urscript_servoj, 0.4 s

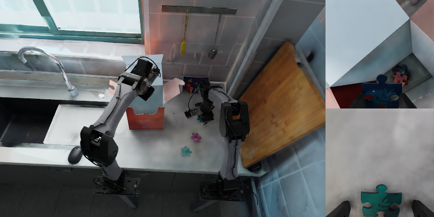R joints 10 124 92 -58 1 -98, 399 -180 14, -1 -1 -100, 95 30 -1, 78. L joints -19 93 97 -62 -6 18, 389 143 252, 52 -5 -85, -49 -83 -26, 42. Camera -171 42 967, 54 1 -84, 5 -100 2
servoj([0.1659, 2.1631, 1.6034, -1.0104, 0.0174, -1.7152]) # right
rq_move(39) # right
servoj([-0.3232, 1.6221, 1.6953, -1.0899, -0.1068, 0.3059]) # left
rq_move(139) # left

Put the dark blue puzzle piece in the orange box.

servoj([0.1656, 2.1743, 1.6006, -0.9974, 0.0180, -1.7186]) # right
rq_move(36) # right
servoj([-0.2776, 1.6594, 1.7327, -1.1281, 0.0142, 0.2896]) # left
rq_move(152) # left
